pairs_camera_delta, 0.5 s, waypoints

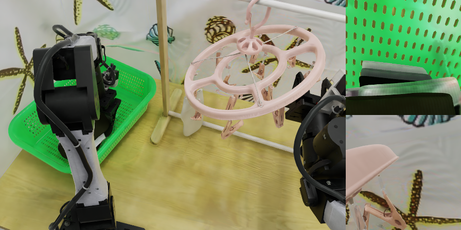R 293 -71 680, 14 -86 48, 96 23 13, 55. L -212 1 931, -1 65 76, 94 27 -22, 78. Camera 780, 1 -63 -77

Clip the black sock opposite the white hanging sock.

R: position x=+0 y=-9 z=-11 rotation rx=+1.8 ry=-0.5 rz=+0.5 grip=+1 | L: position x=+0 y=+0 z=+0 grip=-11
